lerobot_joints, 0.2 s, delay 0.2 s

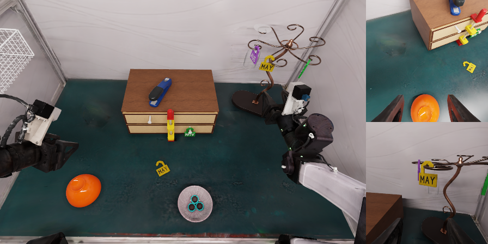R joints -6 79 33 52 -14 0, 422 -309 261, 99 12 10, 12 -99 3, 57. L joints 15 50 55 -53 27 27, 249 294 237, 69 -28 -67, -38 -93 0, 56. Camera -20 -4 688, 61 -3 -79, 0 -100 3
{"right_j1.pos": -5.5, "right_j2.pos": 79.3, "right_j3.pos": 32.9, "right_j4.pos": 52.3, "right_j5.pos": -13.7, "right_j6.pos": 0.2, "right_grip.pos": 62, "left_j1.pos": 15.4, "left_j2.pos": 49.9, "left_j3.pos": 55.4, "left_j4.pos": -53.4, "left_j5.pos": 27.1, "left_j6.pos": 27.0, "left_grip.pos": 61}

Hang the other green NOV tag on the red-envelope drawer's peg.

{"right_j1.pos": -35.3, "right_j2.pos": 80.3, "right_j3.pos": 45.4, "right_j4.pos": 37.3, "right_j5.pos": -61.2, "right_j6.pos": 0.3, "right_grip.pos": 64, "left_j1.pos": 15.4, "left_j2.pos": 49.9, "left_j3.pos": 55.4, "left_j4.pos": -53.4, "left_j5.pos": 27.1, "left_j6.pos": 27.0, "left_grip.pos": 62}
